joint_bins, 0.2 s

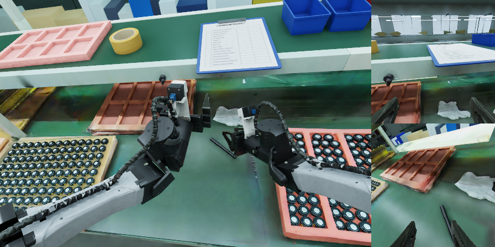R joints 32 104 56 27 -9 16, 426 -13 154, 71 62 -34, 54 -78 -31, 48. L joints -39 82 54 34 -32 5, 399 100 344, 99 -12 9, -12 -99 -3, 92. Camera -1 5 708, 63 19 -75, 12 -98 -15

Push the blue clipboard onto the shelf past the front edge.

126 135 138 115 123 110 128 118 145 139 148 119 140 254
